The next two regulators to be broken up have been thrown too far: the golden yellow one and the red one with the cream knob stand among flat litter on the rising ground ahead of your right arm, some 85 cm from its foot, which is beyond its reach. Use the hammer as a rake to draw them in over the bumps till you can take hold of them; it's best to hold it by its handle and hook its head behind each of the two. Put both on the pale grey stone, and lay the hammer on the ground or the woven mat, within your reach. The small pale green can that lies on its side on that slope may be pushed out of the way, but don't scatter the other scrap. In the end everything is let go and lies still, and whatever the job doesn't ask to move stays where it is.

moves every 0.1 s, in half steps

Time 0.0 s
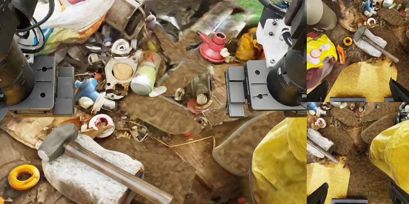C543 R545600355495588548600501508092 L462598349498588548600499506092

R488512503502492502500
R476526504506484502500
R457542507510472505495
R440544504513462509495
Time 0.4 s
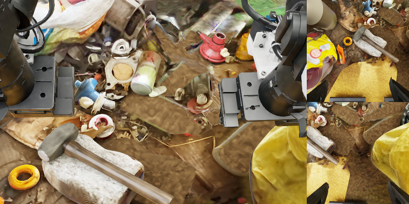C543 R542607357492587548599501514089 L462598349498588548600499506092

R430546503515456511494
R426550503517454511500
R442530500513464509500
R442528498511464509500
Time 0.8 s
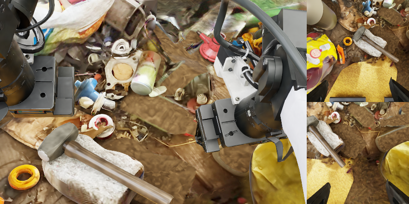C543 R535617358480585550595504531085 L462598349498588548600499506092

R438532503515462511500
R448524500511468509500
R444530498511466509493
R437532505517460511493
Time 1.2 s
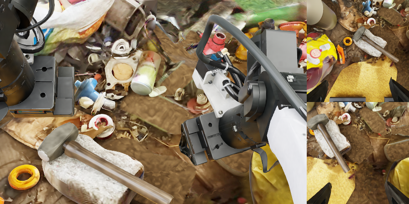C543 R528623360471581551590505544082 L462598349498588548600499506092

R448526498511468509500
R444530496509464511500
R438534503515460511500
R448530498511466509500
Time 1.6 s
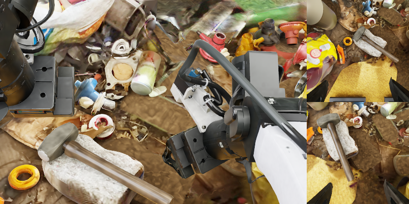C543 R520631362458576550580504560078 L462598349498588548600499506092

R444538496507464509493
R442538504511464511493
R448534500507468509500
R452534495505470508500
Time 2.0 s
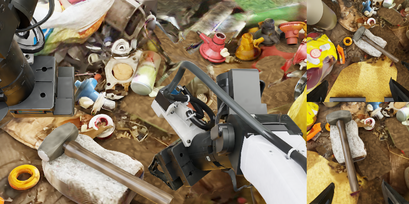C543 R513638363450573546570504571072 L462598349498588548600499506092

R456524499507470509500
R456526497507472509500
R460522495505474508500
R468512496505480508500
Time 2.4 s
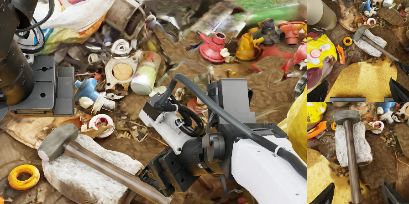C543 R508643363443571543562503578072 L462598349498588548600499506092

R472508496504482506495
R472508496504484506495
R472508496504484506500
R474510496504484506500
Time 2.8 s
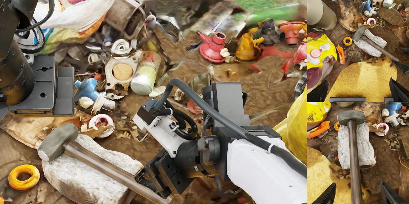C543 R506645364440569541558502581068 L462598349498588548600499506092

R476510496504484506500
R476508496504486506500
R480502497504488506500
R482498495502490506500
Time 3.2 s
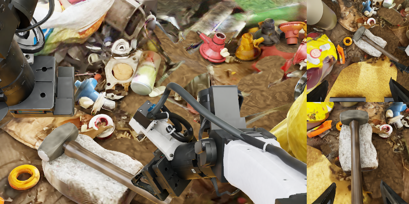C543 R505647364439569539555502583068 L462598349498588548600499506092

R484496495502492504500
R486496495502492504500
R488496497502494504500
R488496497502494504500
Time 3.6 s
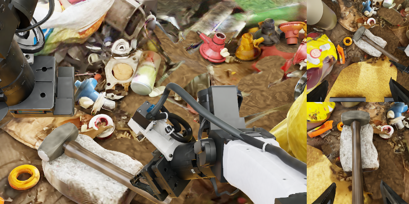C543 R504647364438568539554502584068 L462598349498588548600499506092

R490496497502494504500
R492498497
R496498498
hold
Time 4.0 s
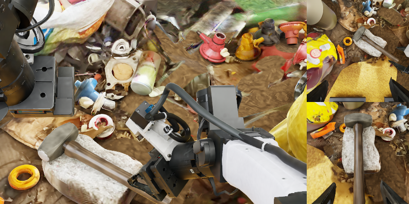C543 R503646363436567537552502585068 L462598349498588548600499506092

hold
hold
hold
R494520506
R487538511
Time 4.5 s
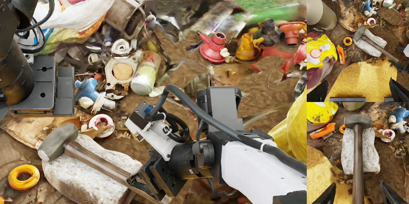C543 R502647364435566538551500586068 L462598349498588548600499506092

R485554509
R490552505492502499500
R494542506494504498500
R496534506494506498500
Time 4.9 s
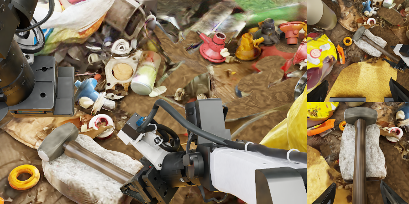C543 R499655365434565536549501587068 L462598349498588548600499506092

R498528506496506498500
R504522504494508498500
R506520504494508498500
R506520506496508498500
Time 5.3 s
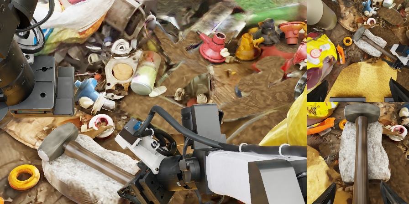C543 R498657366433565536549502587068 L462598349498588548600499506092

R504522506496506498500
R504524504496506496500
R504522504496506496500
R506516504496508496500
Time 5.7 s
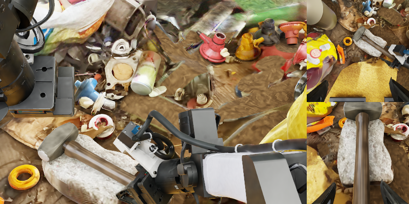C543 R497660366433565536548502588067 L462598349498588548600499506092

R508510505496508498500
R508506505496508498500
R508506505496508498500
R508506505496508498500
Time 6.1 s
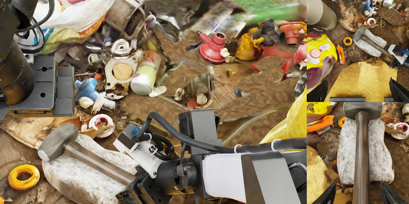C543 R497660366433566536549502587067 L462598349498588548600499506092

R508506507496506498500
R508506505498506498500
R506504504
R506500504
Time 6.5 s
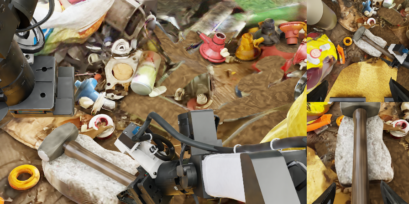C543 R498661366435567536551502586067 L462598349498588548600499506092

hold
hold
hold
R500498500500500500460
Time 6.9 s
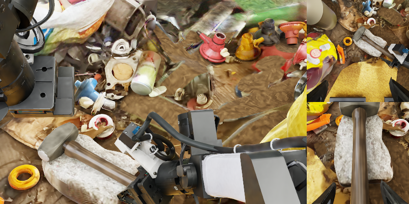C543 R498661366435567537551502586067 L462598349498588548600499506092

R500498500500500500460
R500498500500500500460
R498498498500498500471
R498498498500498500472
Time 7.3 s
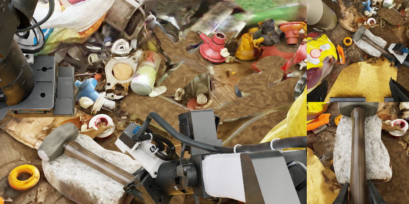C543 R498661366436567537551502586030 L462598349498588548600499506092

R498498498500498500472
R498476500502498504490
R498454500503498508490
R496414502511498515490
R494380504516498521490
R493352516522500528490
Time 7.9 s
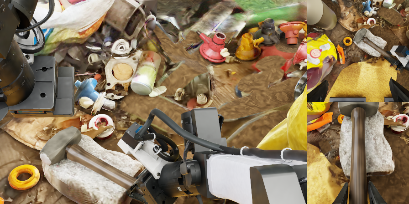C543 R500659363437569535553506585030 L462598349498588548600499506092

R488326531532500534490
R483338541534498533490
R479358541534496531490
R486342557540502531490
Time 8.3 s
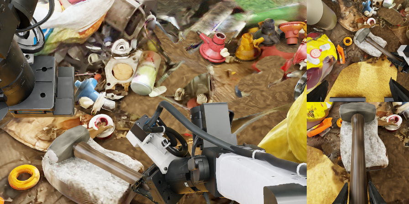C543 R502655362437569537558510581030 L462598349498588548600499506092

R480342555542498531490
R476342552544494529490
R470346550546488527490
R467348546546484525490
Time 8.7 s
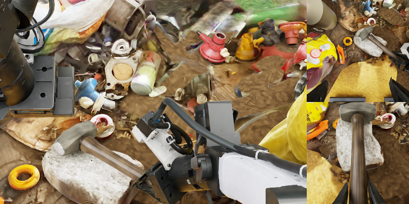C543 R504654363439569539563512577030 L462598349498588548600499506092

R467348544546484525490
R467350544546484525490
R467360538542484525490
R479356541536494527490
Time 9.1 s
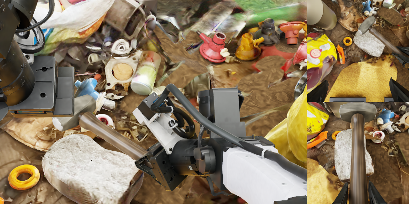C543 R503642369436560548562503578030 L462598349498588548600499506092

R497380546526508526490
R518410553514522521490
R519452538503520514490
R531478546497528510490
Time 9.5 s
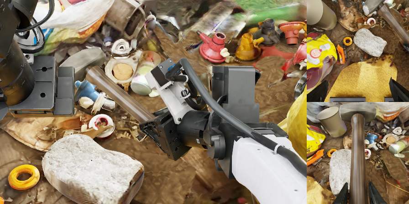C543 R506629376436549560569501573030 L462598349498588548600499506092

R540488561500534506490
R534488557500530504490
R543496567498536504490
R550506578498540502490
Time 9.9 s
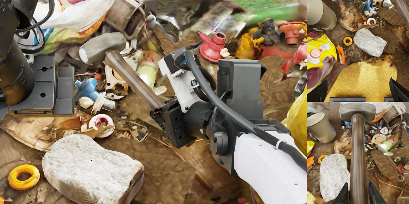C543 R510627383444546569578502563030 L462598349498588548600499506092

R543506569498534502490
R551502574498540500490
R558498580500544500490
R549492574502538498490
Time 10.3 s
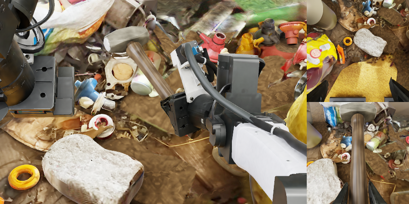C543 R516629391455548575587504549030 L462598349498588548600499506092

R556490578504542498490
R562492585504544498490
R555492576504538498490
R562496579502540496490
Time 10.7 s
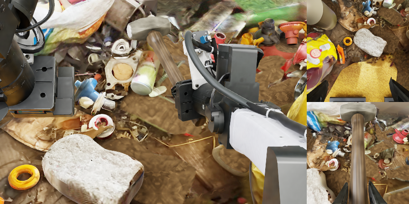C543 R521630399465548580592505538030 L462598349498588548600499506092

R568500581502542494490
R562498579504538494490
R568502581504540494490
R574502584504540494490
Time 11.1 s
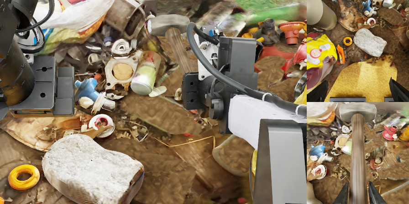C543 R528633409477551583597505524030 L462598349498588548600499506092

R570500581504538494490
R574498582505540492490
R578498584505542492490
R572496579505538492490
